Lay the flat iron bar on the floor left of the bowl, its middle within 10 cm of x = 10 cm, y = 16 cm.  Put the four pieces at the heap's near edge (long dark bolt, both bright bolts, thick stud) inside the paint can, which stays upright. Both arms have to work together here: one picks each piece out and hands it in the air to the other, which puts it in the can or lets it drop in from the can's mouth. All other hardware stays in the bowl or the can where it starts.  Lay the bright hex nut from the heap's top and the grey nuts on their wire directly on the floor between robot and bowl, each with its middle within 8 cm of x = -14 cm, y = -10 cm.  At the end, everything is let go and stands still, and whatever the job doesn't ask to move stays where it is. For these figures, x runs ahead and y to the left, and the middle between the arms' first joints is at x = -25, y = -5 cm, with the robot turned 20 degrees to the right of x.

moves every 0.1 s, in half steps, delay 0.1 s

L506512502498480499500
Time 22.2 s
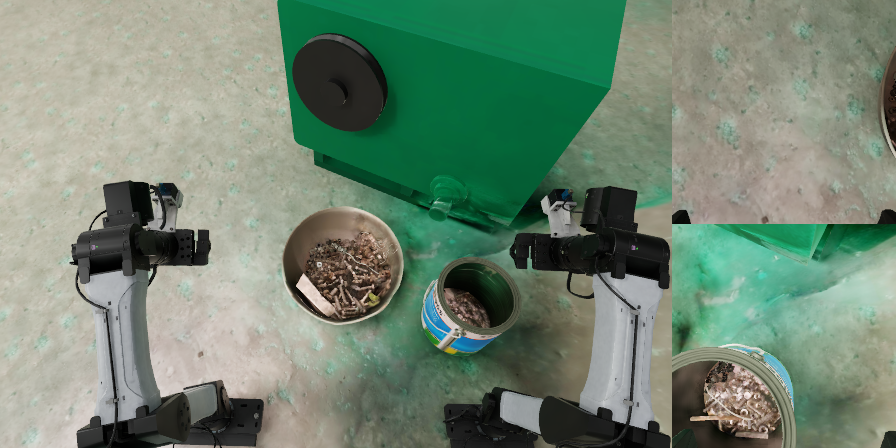C558 R600671336501587549600500496095 L421669341500586550600501497095

L513522506497462497500
L556552508493450496490
L586568510491444495490
L609584510488440495486
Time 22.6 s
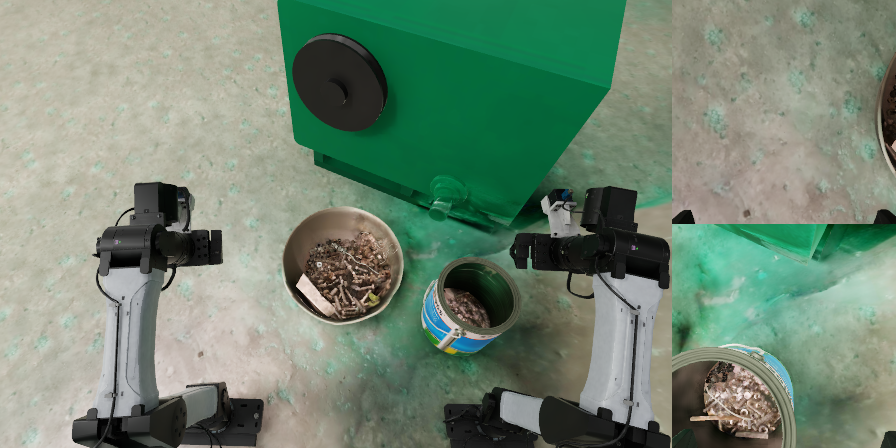C558 R600671336501587549600500496095 L429676341497590544600500507088

L609588513487432497491
L605594518484428497488
L601596517483426499493
L602596512484426500488
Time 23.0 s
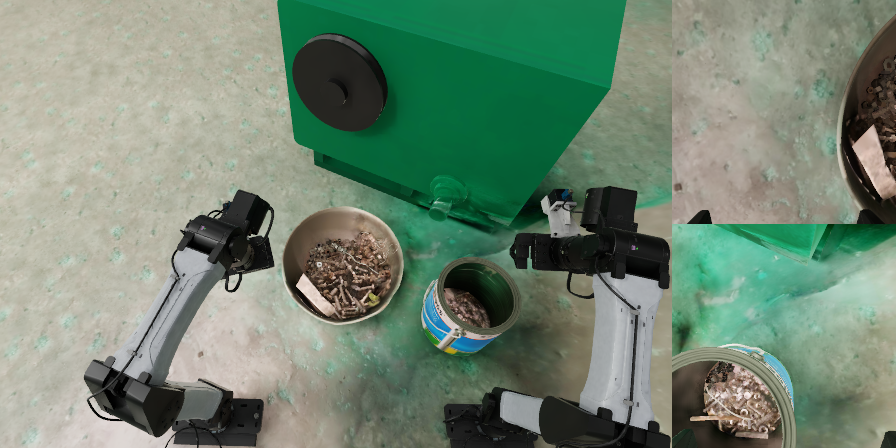C558 R600671336501587549600500496095 L450692342490595531596501528072

L606596511483428501492
L611588514486434501488
L611582517487440503492
L588562511490452502493
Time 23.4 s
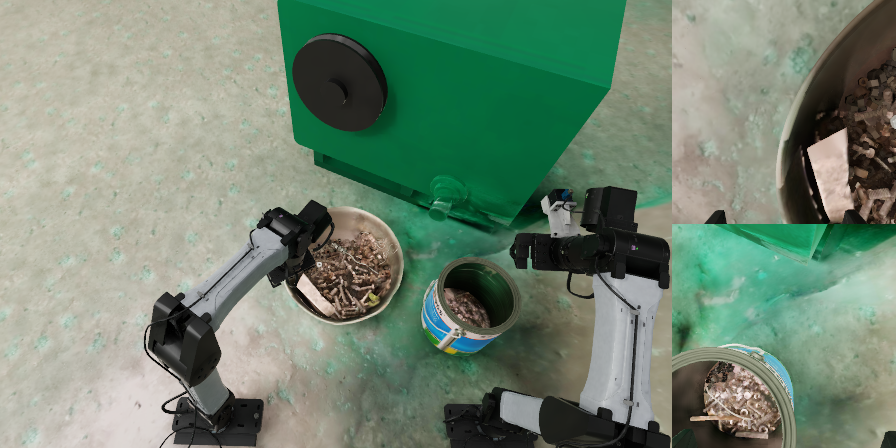C558 R600671336501587549600500496095 L470709344481597515584508553057

L563546503490462502500
L526520493493474502500
L505502491495484503500
L493496486496492505500
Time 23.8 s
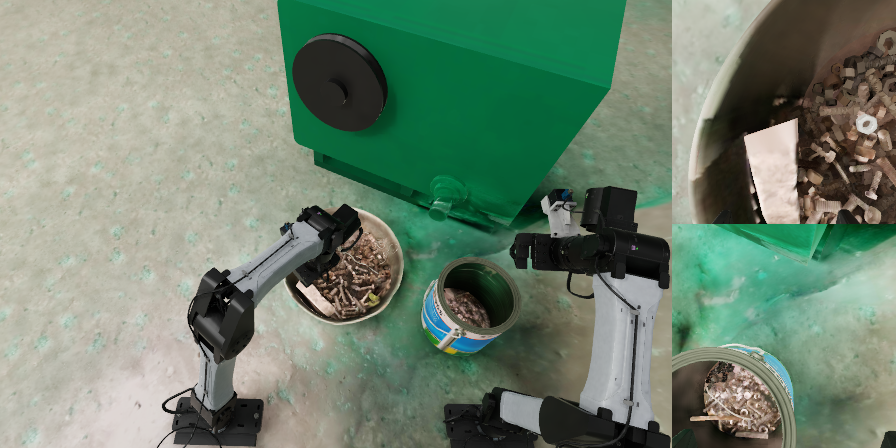C558 R600671336501587549600500496095 L481718347480598510574509566053

L493494486495496506500
L493496486495496506500
L493496486493498505500
L493498489495498506500
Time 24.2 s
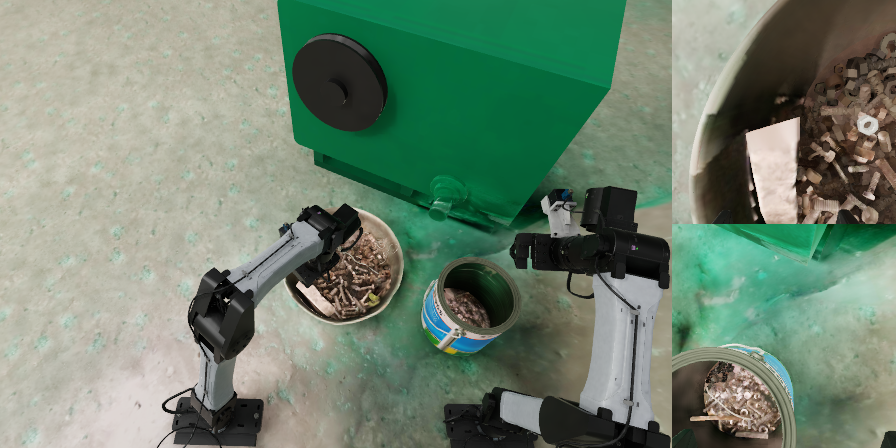C558 R600671336501587549600500496095 L481717346480598509573509568053

L495500491496500505500
L495502493
L497502497
L497502500
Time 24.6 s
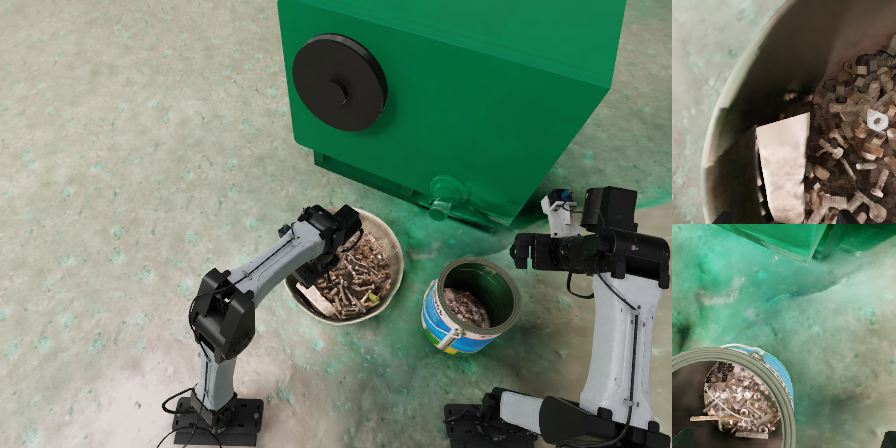C558 R600671336501587549600500496095 L480717345478597507572511568053

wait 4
L501512508501500498500
L504520514503502497500
L497540516
L491558514
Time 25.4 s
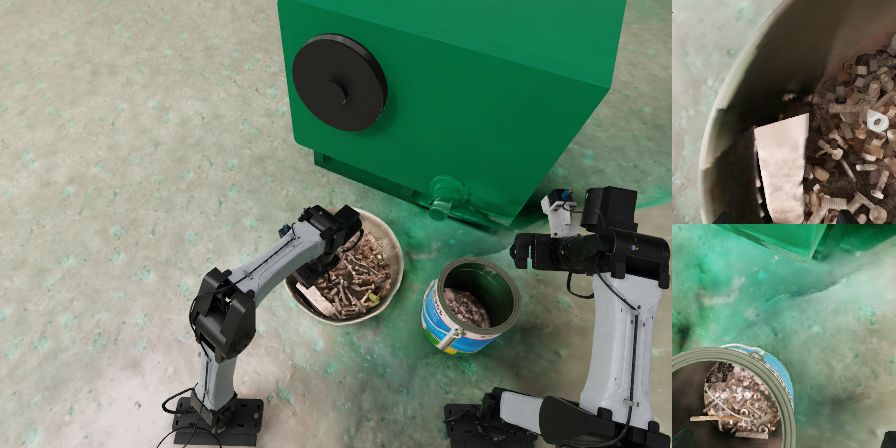C558 R600671336501587549600500496095 L480718345478597507572511568053

L487564513
L489558517504500498500
L493546520
L495540519
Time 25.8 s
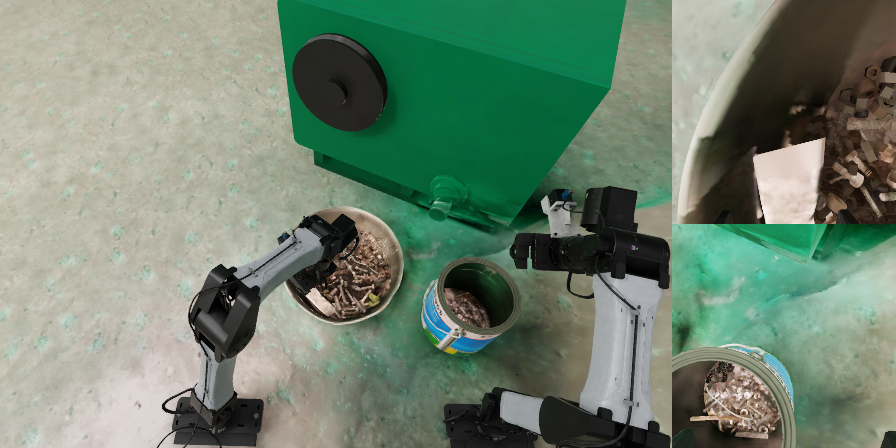C558 R600671336501587549600500496095 L478727345477597506572513568053

L494534516504500498500
L491532514
L493524512
L491520508500502500500
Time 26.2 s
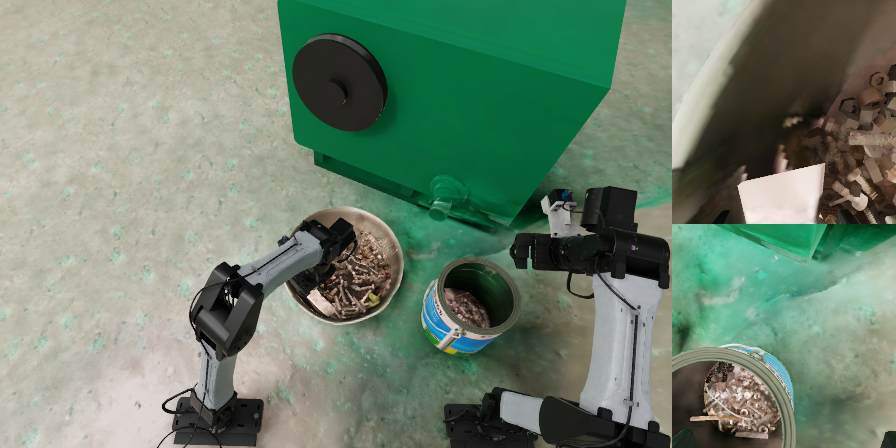C558 R600671336501587549600500496095 L478732346478597506572512568053

L492514509
L494510508
L494508508
L495506506
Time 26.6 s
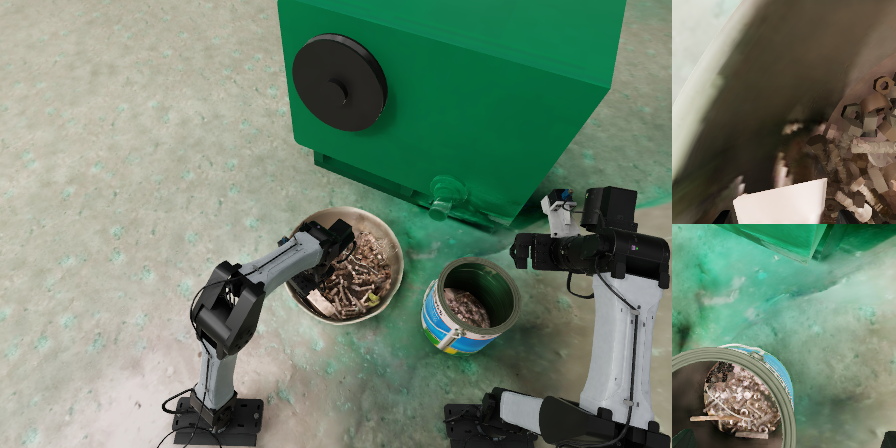C558 R600671336501587549600500496095 L477733346478597506572512568053

L493506505
L493504505
L495504503
L495504503
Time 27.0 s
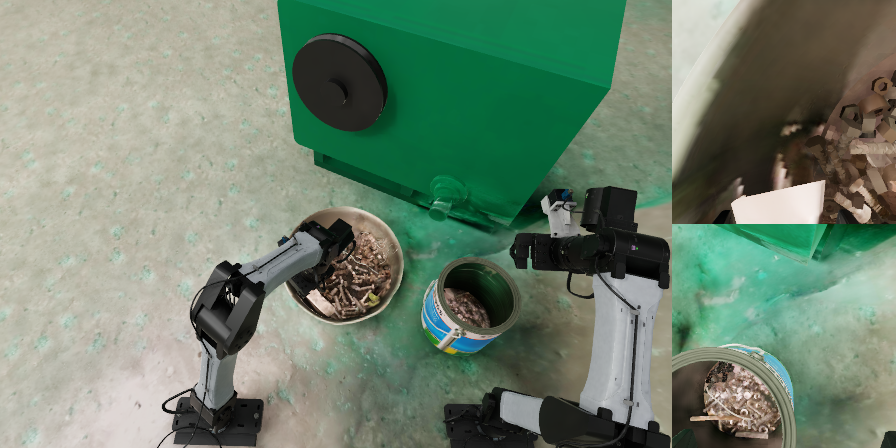C558 R600671336501587549600500496095 L477733346478597506573512567053

L495504503503498500460
L495504503503498500460
L498504506503500500461
L499504507504500498461
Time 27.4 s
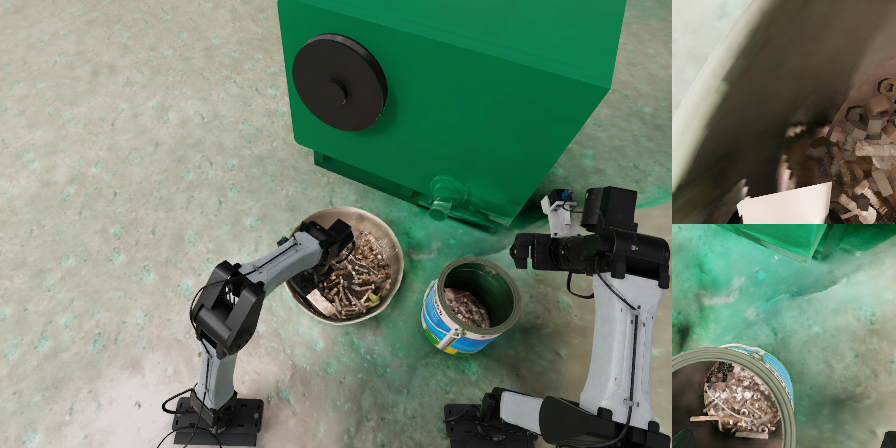C558 R600671336501587549600500496095 L477733346477597506573513567040

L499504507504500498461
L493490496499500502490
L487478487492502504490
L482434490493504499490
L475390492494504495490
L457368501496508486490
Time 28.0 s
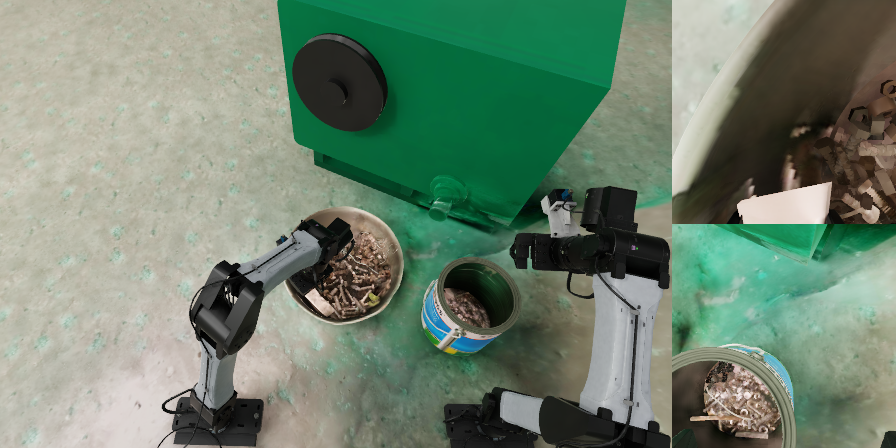C558 R600671336501587549600500496095 L475731346476597504573515567040

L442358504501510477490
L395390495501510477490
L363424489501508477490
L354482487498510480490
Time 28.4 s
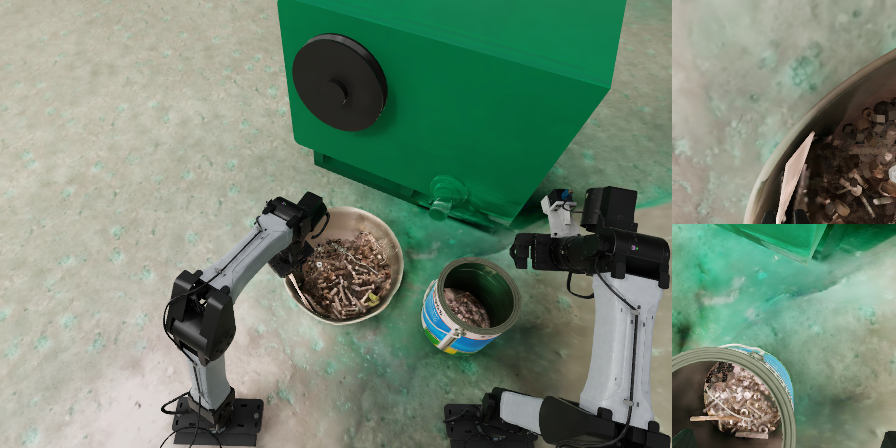C558 R600671336501587549600500496095 L463715350485599506574507567005

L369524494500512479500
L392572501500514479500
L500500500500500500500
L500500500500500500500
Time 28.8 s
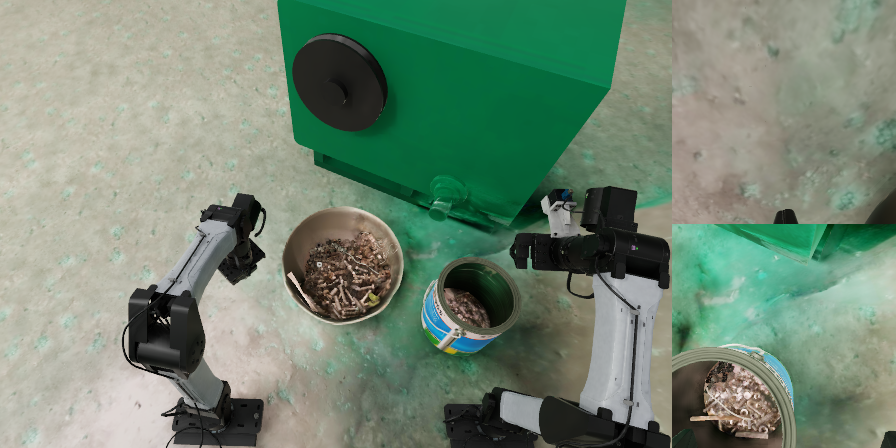C558 R600671336501587549600500496095 L438721346491600498571508570000

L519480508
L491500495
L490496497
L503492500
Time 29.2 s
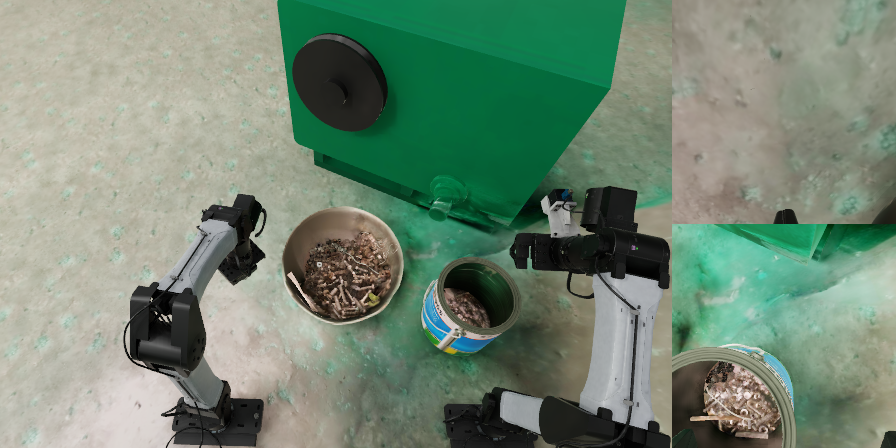C558 R600671336501587549600500496095 L439721346490599498571509570000

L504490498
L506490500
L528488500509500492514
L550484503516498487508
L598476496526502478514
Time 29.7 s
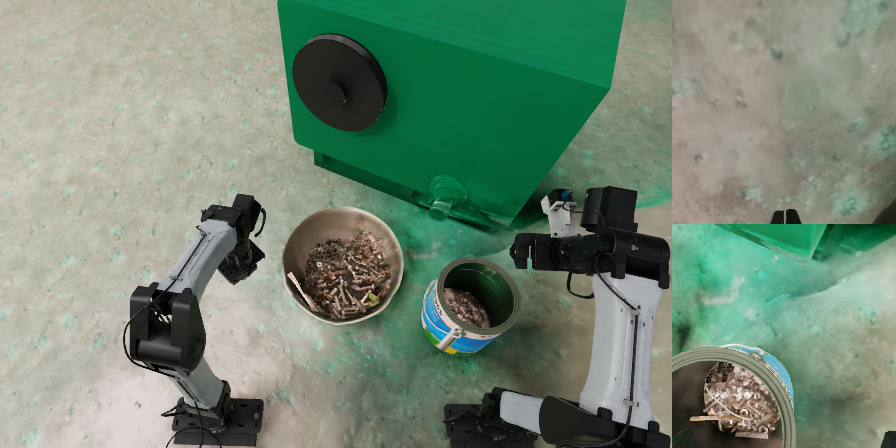C558 R600671336501587549600500496095 L440721346490600499571508570007

L634468493536506470507
L652476481538510467509
L657486475535512467500
L623498478526508472500
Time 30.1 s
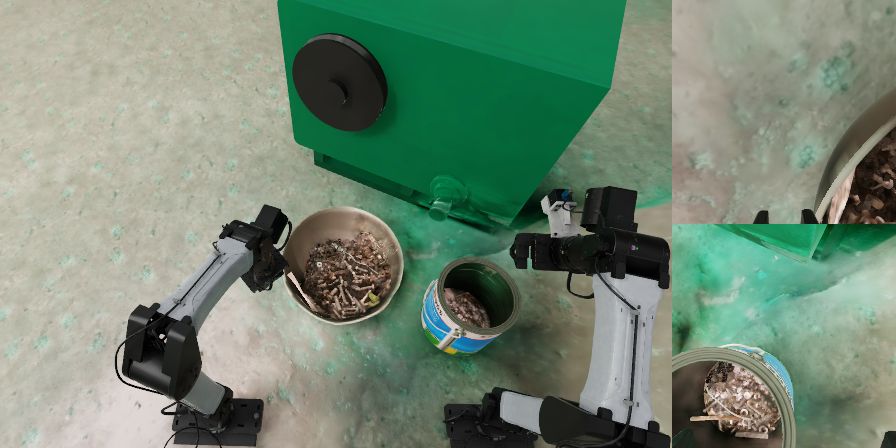C558 R600671336501587549600500496095 L459719342501599513577491563019

L593502489519504477500
L553496505513496482500
L528490510512494486500
L518486510509494489500
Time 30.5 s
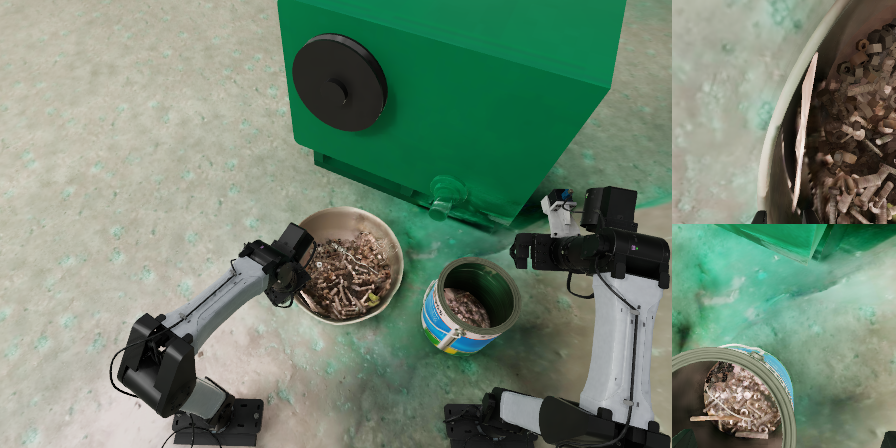C558 R600671336501587549600500496095 L471721338509598519579481558019

L513488506508498491500
L513488503506498492500
L512488505505500494500
L510488503504500495500
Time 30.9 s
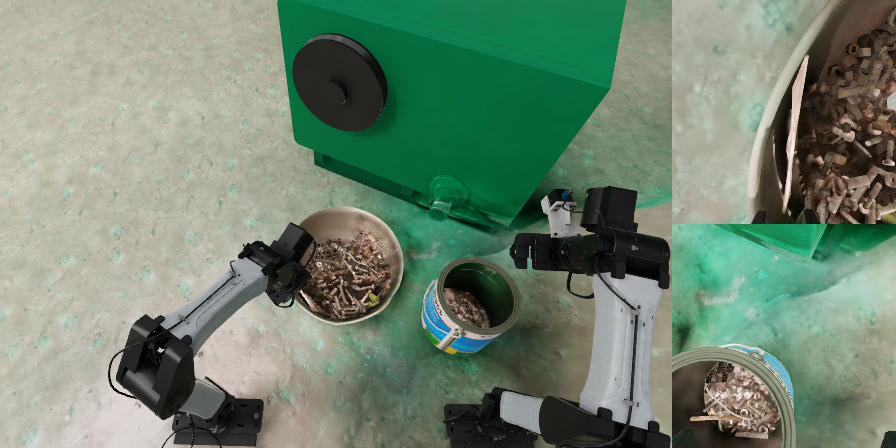C558 R600671336501587549600500496095 L472720339511597521578479559019

L507492504
L506494502
L503496503
L503496503
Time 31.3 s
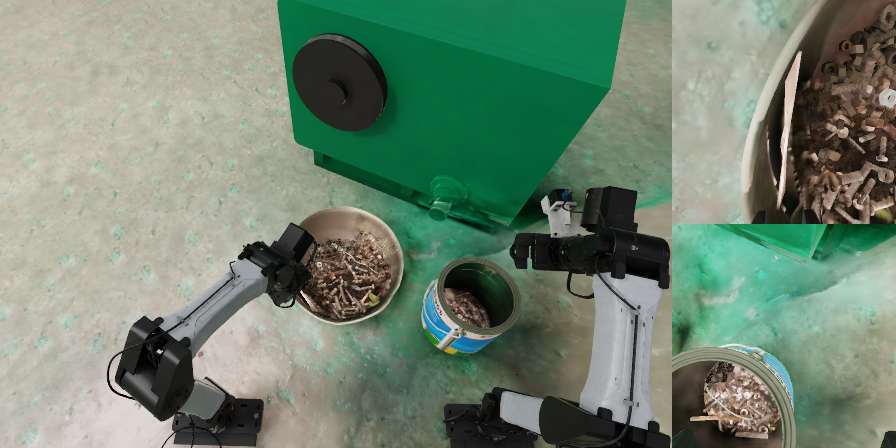C558 R600671336501587549600500496095 L473720339512597522578477559019

L502496501
L500496503
L500496503
hold
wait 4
